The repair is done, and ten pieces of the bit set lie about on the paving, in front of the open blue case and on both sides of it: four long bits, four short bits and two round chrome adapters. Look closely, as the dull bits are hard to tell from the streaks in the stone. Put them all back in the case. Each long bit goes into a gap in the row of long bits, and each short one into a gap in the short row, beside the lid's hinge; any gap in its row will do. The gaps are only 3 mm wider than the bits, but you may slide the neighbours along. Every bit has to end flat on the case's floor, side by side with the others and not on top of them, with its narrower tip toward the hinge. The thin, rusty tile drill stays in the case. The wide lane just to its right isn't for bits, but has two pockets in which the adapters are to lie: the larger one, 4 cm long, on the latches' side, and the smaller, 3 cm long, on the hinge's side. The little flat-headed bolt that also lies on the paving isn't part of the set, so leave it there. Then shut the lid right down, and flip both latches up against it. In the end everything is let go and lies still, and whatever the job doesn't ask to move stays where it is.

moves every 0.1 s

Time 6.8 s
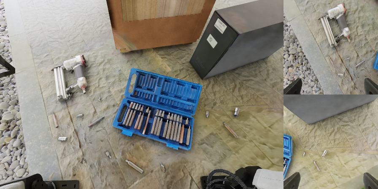C561 R619567307500587548600499501094 L411568302498588548600501503094

R499503499499499500460
R498507498499499500460
R492524493494494500460
R487538488491490499477
R481553481487485497487
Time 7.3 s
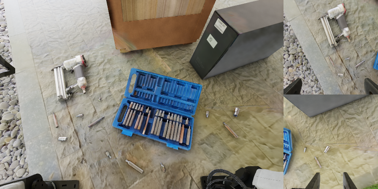C561 R617578304494592540600504505033 L411568302498588548600501503094

R476559478486480494500
R475564477486478492500
R476567477487478491500
R479569478488479490500
R480570479489479489500
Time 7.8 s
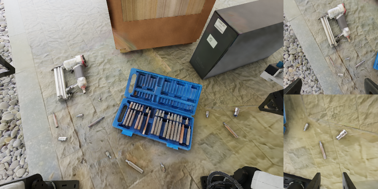C561 R604608293489598514595507530033 L411568302498588548600501503094

R481569480490480489500
R482568480490481488500
R487557486494485489500
R492546491496488490500
R500528499500493493500
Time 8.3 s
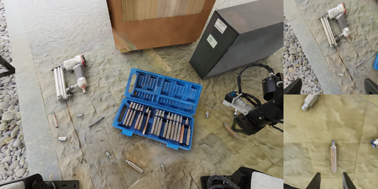C561 R595633285496600499587504548033 L411568302498588548600501503094

R503517502501496495500
R504508501500498497500
R502505498498498498500
R500504495497498499500
R499504493496498499500
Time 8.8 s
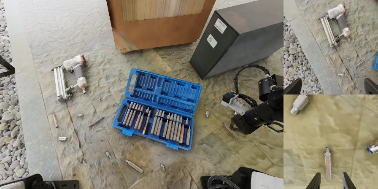C561 R596636288499600503587499549033 L411568302498588548600501503094

R499503493496498499500
R498503492496498500500
R498503492496498500500
R498502493497499500500
R498501494
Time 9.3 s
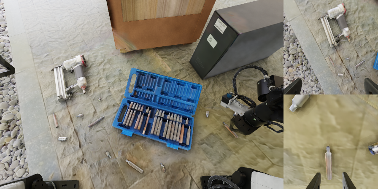C561 R596636287500600501586499550033 L411568302498588548600501503094

R498500495
R499500496
R499500497
R499500497
R499500498
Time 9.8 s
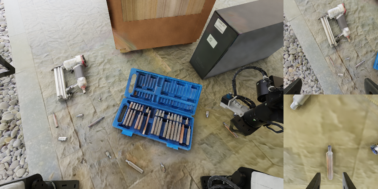C561 R596637286500600500586500551033 L411568302498588548600501503094

hold
hold
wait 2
R499503498499500501500
R499507496
R499511495
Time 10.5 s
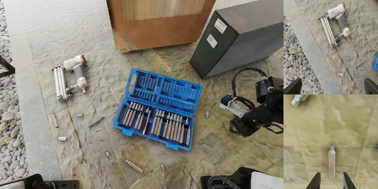C561 R596638284499600498586501551033 L411568302498588548600501503094

R499514497499499501500
R501513503
R503512508504499499500
R504509512506499499500
R505507513506500498500
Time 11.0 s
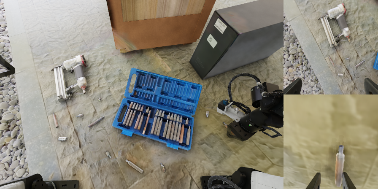C561 R595642282499600495586504551033 L411568302498588548600501503094

R504504512505500499500
R504503511505500499500
R503502510505500499500
R503501510504500499500
R503501509504500499500
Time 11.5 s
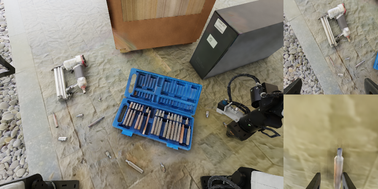C561 R595643283499600496586503551033 L411568302498588548600501503094

R503500510504500499500
R503500509504500500500
R502500506
R502500504
R500500502
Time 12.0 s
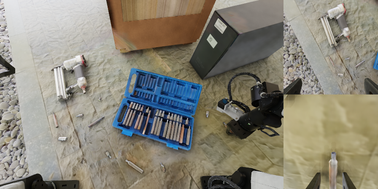C561 R596643285500600499585500552033 L411568302498588548600501503094

hold
hold
hold
hold
R499500500500500500467 L500502500500500500460
R499500500500500500467 L500503500500499500460
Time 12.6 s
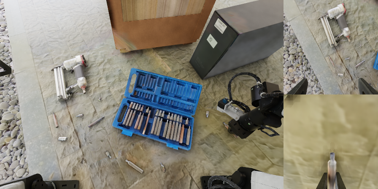C561 R596643285500600499585500552011 L411568302498588548600501503066

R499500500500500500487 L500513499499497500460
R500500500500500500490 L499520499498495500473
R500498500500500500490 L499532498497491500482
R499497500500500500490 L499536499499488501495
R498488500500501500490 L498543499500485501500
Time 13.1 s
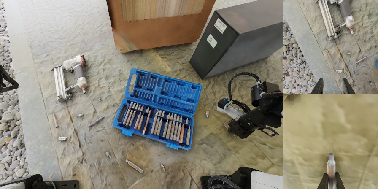C561 R596643285500600499585500552010 L412584299497593537599499510029

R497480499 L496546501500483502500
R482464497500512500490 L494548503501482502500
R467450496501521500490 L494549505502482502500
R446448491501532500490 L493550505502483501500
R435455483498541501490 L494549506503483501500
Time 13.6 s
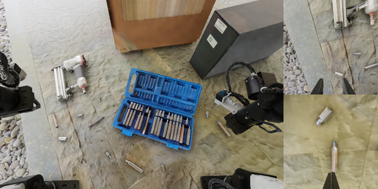C561 R584631287500600504591498542000 L412609295492597525596500529029

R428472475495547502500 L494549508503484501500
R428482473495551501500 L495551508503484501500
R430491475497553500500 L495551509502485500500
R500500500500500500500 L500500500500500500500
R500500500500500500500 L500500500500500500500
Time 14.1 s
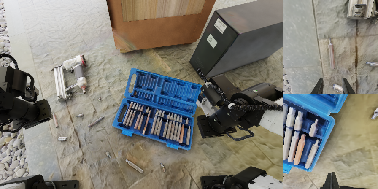C561 R562627280498600499599502512000 L412626293491598519591501541029

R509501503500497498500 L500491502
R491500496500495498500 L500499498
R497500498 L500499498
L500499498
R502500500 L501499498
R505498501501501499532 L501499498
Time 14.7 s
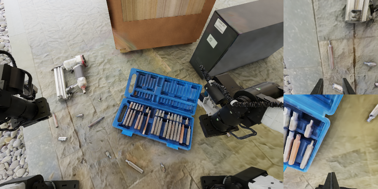C561 R562627280498600499599502517005 L412625294491598520591501541029

R508496502501500499532 L501499498
R526493505501492498521 L500499498
R542489509501484498500 L500499498
R561498513501476497500 L500499499
R571506515501469497500
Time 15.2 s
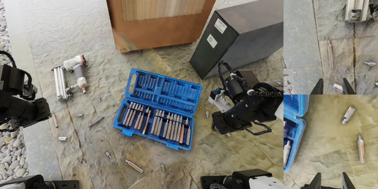C561 R576627283498600499598503521031 L412625293490597520591500541029

R558520513501470497500
R541532512502472497500
R519528510503477497500
R510519508503484497500
R507507510504490497500
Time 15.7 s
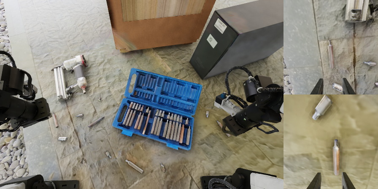C561 R588636285498600498591503542031 L412625293490597520591500541029

R506502507504494497500
R505502503502496498500
R505502501501497498500
R505501500500498498500
R504501500500498498500
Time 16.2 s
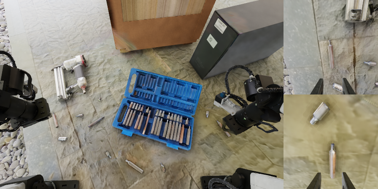C561 R589636287499600500589501545031 L412625293490597520591500541029

R503501499
R502501499
hold
hold
hold
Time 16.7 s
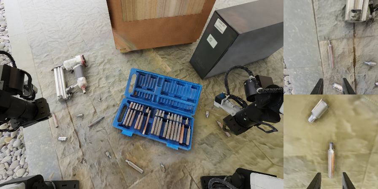C561 R589637286501600500589500546031 L412625293490597520591500541029

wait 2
R500503500
R499507499499501500500
R499511499
R499513500
R499513501
R499511503
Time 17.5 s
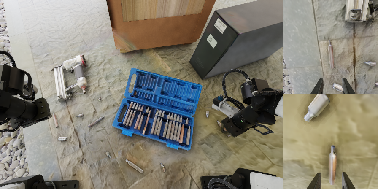C561 R589641285500600498589500546031 L412625293490597520591500541029

R500508505502502500500
R500506506
R500503505
R499502503
R499501501
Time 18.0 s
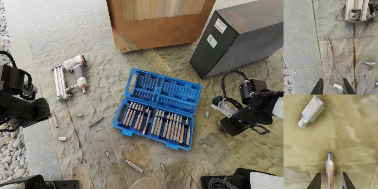C561 R590643287501600500589499546031 L412625293490597520591500541029

R498501500
R498501500
hold
R499501500500501501468 L500501501500499500500
R499501500500501501468 L499503501501497500500
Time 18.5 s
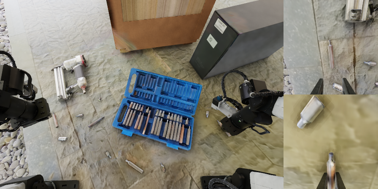C561 R590643287501600500589499545011 L412625293490597520591500541029

R499500500500500501488 L498513503501495500500
R499500500500500500490 L497524504502492501500
R500498500500500500490 L496530507503491501500
R500497500500500500490 L495531512504492501500
R498487499500501500490 L496521515505494502500
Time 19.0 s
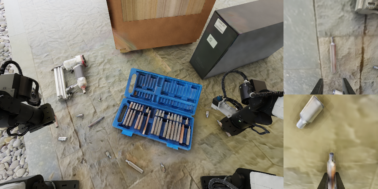C561 R590643287501600500590499544010 L412634291490598517589501546029

R496477499500502500490 L496513515506495502500
R477459495500514500490 L496506514505496502500
R458443493501524500490 L496504511504497502500
R436445486501536500490 L497504508503498502500
R426457476499546501490 L497503507502498502500
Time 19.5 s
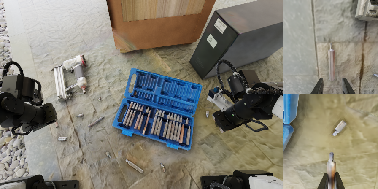C561 R578631288501600504594498533010 L412635293490597520588500547029

R422478467496551502490 L497503506502498502500
R423490466495555501490 L497503506502498502500
R436499476498550501490 L498503505
R446506485499544501490 L499503503
R467507496500533501490 L500501501
